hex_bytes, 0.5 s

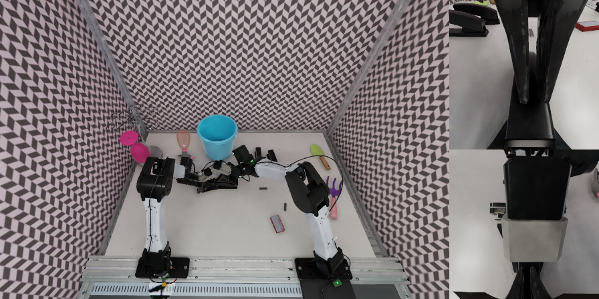R -38 817 484, -77 63 1, 1 0 100, 9. L -58 873 485, 92 38 -2, -1 -2 -100, 32. Camera 885, -1 77 64, 100 2 0

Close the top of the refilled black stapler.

84F8217128039267F86A58008008007FF7FB809CB9
